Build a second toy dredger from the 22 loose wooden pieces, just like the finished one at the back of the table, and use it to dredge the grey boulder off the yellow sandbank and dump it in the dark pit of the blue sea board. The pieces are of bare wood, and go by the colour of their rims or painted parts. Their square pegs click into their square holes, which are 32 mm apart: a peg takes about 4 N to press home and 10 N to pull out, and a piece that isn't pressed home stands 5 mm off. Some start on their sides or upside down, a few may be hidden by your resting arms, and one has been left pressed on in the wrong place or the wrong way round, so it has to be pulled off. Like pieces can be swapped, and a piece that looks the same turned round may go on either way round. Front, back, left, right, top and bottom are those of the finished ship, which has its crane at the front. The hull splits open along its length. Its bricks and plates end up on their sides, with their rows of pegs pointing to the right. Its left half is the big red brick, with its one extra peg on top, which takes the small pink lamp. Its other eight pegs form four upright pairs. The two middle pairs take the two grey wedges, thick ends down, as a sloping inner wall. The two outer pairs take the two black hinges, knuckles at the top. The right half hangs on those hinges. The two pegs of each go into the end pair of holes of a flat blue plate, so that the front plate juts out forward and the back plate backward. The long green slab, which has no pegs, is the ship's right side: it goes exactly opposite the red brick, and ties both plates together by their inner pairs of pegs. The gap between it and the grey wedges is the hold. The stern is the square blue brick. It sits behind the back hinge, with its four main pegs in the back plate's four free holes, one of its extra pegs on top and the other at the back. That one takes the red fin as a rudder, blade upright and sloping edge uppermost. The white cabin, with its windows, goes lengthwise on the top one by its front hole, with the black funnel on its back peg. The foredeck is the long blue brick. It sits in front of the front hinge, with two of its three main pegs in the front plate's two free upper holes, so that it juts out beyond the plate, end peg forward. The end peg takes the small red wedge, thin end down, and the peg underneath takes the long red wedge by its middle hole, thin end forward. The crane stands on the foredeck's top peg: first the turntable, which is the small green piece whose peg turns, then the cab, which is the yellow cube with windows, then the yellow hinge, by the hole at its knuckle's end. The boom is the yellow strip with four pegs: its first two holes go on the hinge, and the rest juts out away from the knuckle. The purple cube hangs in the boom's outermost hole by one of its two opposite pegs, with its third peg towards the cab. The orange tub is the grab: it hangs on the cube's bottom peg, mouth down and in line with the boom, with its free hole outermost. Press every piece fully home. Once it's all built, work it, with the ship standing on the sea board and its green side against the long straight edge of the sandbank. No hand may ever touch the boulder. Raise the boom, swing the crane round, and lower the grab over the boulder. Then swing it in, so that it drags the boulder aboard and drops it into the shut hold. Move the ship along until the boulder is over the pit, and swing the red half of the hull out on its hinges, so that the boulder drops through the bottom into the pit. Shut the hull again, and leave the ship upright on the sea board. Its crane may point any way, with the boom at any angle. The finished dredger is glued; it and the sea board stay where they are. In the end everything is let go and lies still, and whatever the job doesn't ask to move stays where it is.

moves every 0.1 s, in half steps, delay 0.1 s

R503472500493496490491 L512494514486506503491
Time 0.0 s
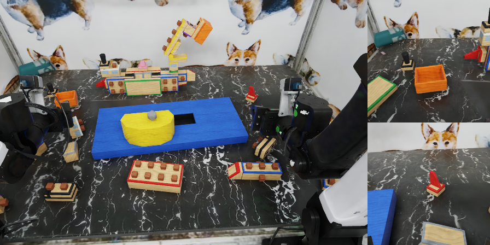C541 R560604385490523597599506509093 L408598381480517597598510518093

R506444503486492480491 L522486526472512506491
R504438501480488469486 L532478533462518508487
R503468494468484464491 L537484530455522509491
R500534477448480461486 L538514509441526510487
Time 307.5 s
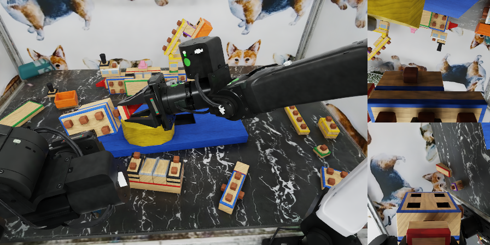C541 R467578348405529506527593473031 L454583336492529595404522486013

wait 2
R496502499
R493502499
R490504499
R487504499
R490504502
R490504502
R487504502
R484504502
R482506502
R479506502
R480506503
R483502506
R485498507
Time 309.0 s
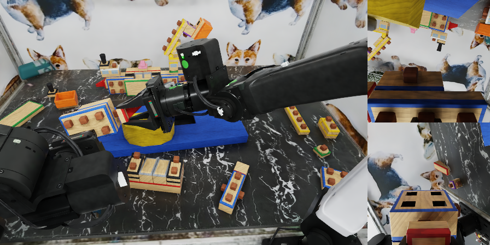C541 R467579347405530504528592473031 L454583336492529595404522486013

R485498507
R485498507
R485498507
R485498507
R485498507
R486496506
R489492503
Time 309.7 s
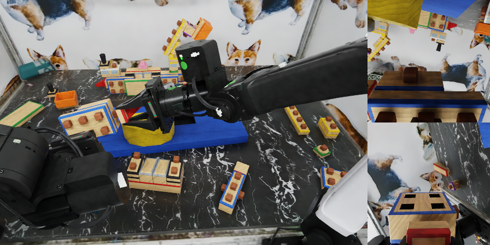C541 R466580348405530505528592473031 L453583336492529595403520485013

R490490502 L504498499
R493490502 L504498499
R492490500 L504498499
R492490500 L504498499
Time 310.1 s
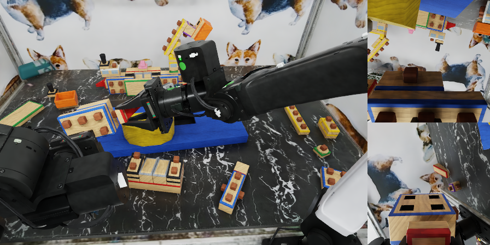C541 R466580348405531506528592473031 L453583336491529595403520485013

R492490500 L504498499
R494490500 L504498499
R494490500 L504498499
R494490500 L506498500
R494490500 L506498500
R494490500 L506498500
R493490499 L506498500
R494490500 L506498500
R496492499 L506498500
R496492499 L504498499
R496492499 L504498499
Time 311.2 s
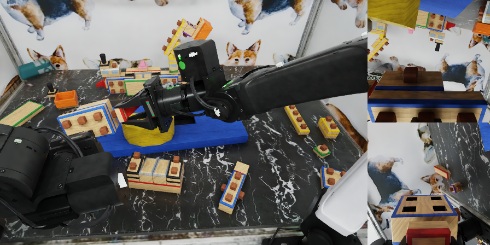C541 R466580349405530507527592472031 L453583337491529595403520485013

R501492499 L504498499
R508490500 L504498499
R513488501 L506498500
R518488501 L504498499
R520486500 L504498499
R518488495 L503498500
R517490497
R513492496
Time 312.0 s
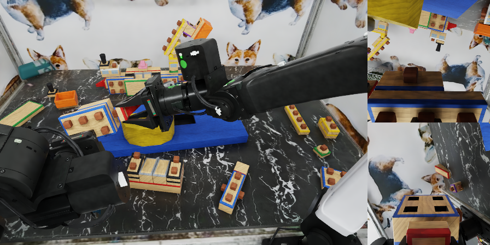C541 R466579349405530507527592472031 L454583337492529595404523485013

R508494494
R508494494
R510494496
R510494498
R510494498
R510494496
R508494494
R508494494
R508494494
R508494494
R508494494
R507496496
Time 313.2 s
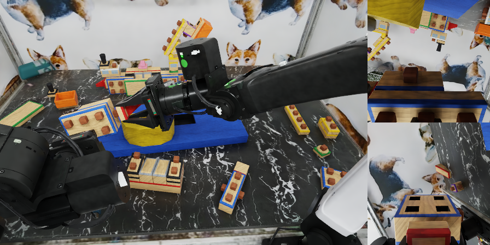C541 R466578349405529506526593473031 L454583336493529595403522486013

R506504497
R506510500
R506512500
R504512501
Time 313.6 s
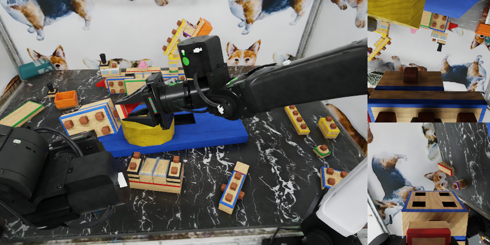C541 R467577348404528506526593474031 L454583336493529595404522486013

R504512501
R504512501
R504512501
R504512501
R504512501
R504512501
R503510500
R503506500
R501504499
R501504499
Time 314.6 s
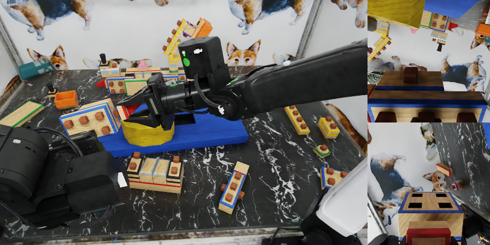C541 R467578348404529506526593473031 L454583336493529595404522486013

hold
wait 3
R500502500497502500490
R499502499
hold
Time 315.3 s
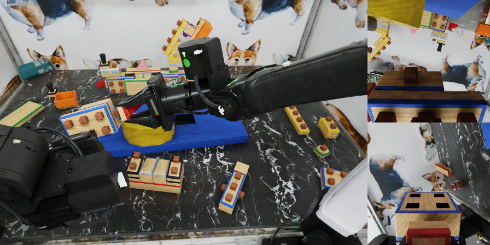C541 R467579348405530506527592473031 L454583336493529595404522486013

hold
hold
hold
hold
hold
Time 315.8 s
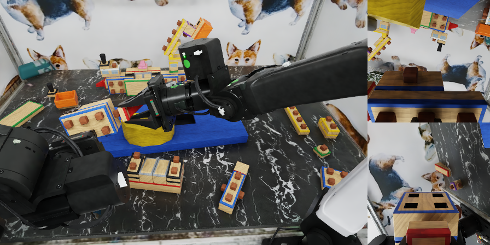C541 R467579348405530506527592472031 L454583336493529595404522486013

hold
hold
hold
hold
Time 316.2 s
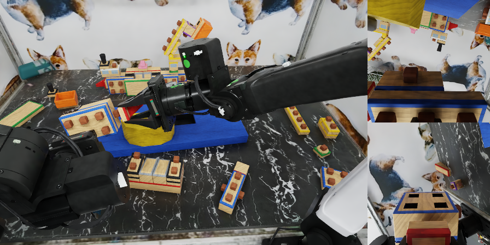C541 R467579348405530506527592471031 L454583336493529595404522486013

hold
R499498499
hold
hold
R499496499
R497496497
R497498497
R497496497
R497498497
R499498496
R499498496
R499498496
R499498496
R497498497
R497496497
R499498499
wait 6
R499498496
R499496496
R499496496
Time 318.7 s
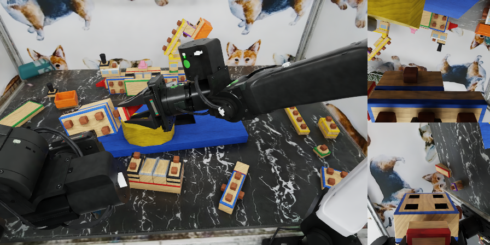C541 R467579348405529506527592472031 L454583336493529595404522486013

R500496497
hold
hold
hold
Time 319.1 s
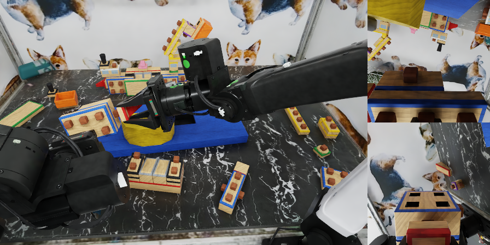C541 R467578348404529506526592472031 L454583336493529595404522486013

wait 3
R497504500
R494504500
R494504500
R493504502
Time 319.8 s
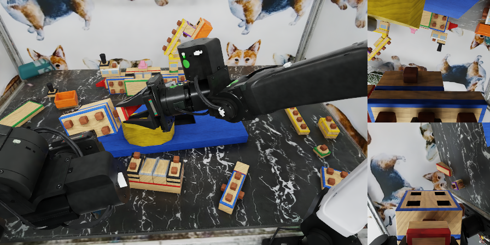C541 R467578347404529506526592472031 L454583336493529595404522486013

R494504503
R494504503
R492504503
R489504503
R487506504
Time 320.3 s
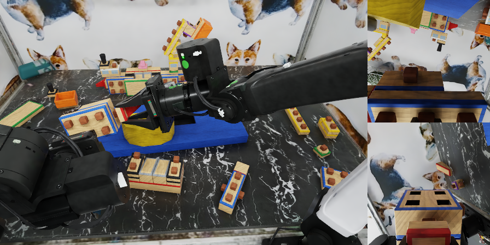C541 R466578347405529507526592472031 L454583336492529595403522486013

R485506505
R486506503
R487504504
R487504504
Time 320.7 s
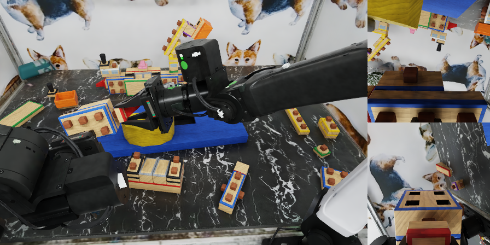C541 R466578347405529507526592472031 L453583336492529595403521486013

R487504504
R487504504
R487504504
R487504504
R490504504
R493502502 L504500499
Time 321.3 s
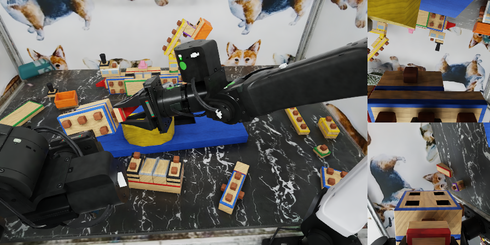C541 R465579347405529507526592472031 L452583337491529595403520485013

R496500501 L507498498
L507498498
L507498498
L507498498
L507498498
R491504492500496500490 L518490498503502491490
R487506485499492499490 L527486498505504486490
R484508482497490500490 L532482498505504483490
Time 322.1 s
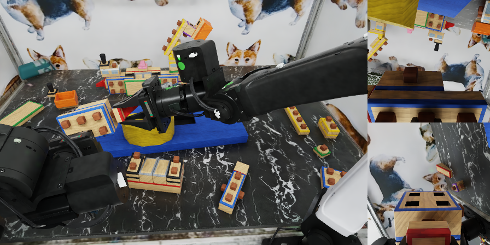C541 R465579348405529507526592472031 L452583337491529595403520484013

R483510478497490500490 L538478498507506479490
R481512473496488499490 L545474496508506474490
R482512469496486499490 L549472498509506473490
R481512465496486499490 L555468498511508469490
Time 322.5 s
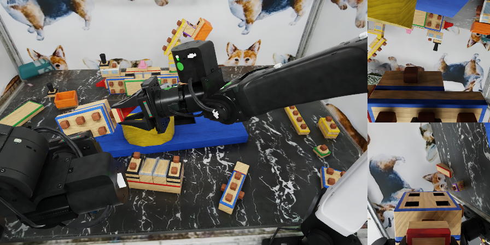C541 R464579348404529506526592472031 L452584337490529595403519484013

R479512461496484499490 L559466496511508466490
R479512458496482499490 L565462496511508463490
R479512458496482499490 L565462496511508463490
R479510458496482499490 L565462496511508463490
R479510458496482499490 L565462496511508463490
R479510458496482499490 L565462496511508463490
R479510458496482499490 L565462496511508463490
R479510458496482499490 L565462496511508463490
R479510458496482499490 L565462496511508463490
R479510458496482499490 L565462496511508463490
R479510458496482499490 L565462496511508463490
R479510458496482499490 L565462496511508463490
R479510458496482499490 L565462496511508463490
R479510458496482499490 L565462496511508463490
R487506465496486499490 L555468498509508467490
R495504473497488500490 L547474498508506474490
R500502480499492499490 L538480498507506479490
R507498487499494499490 L530486498504504484490
R513496493500498500490 L521490498503504489490
R517494497 L516494498503502491490
R518494501500500500490 L513496498501502496490
R524494501 L511496497
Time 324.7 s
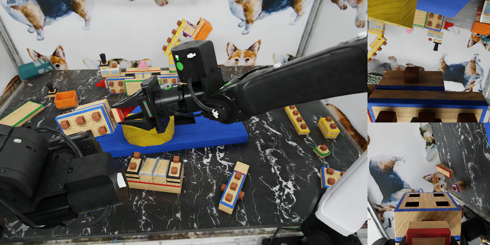C541 R464579348404529506526592472031 L452583337490529595403520484013

R528492499 L510496498
R532492498 L510496498
R534492499 L507498498
R530496498 L504500499
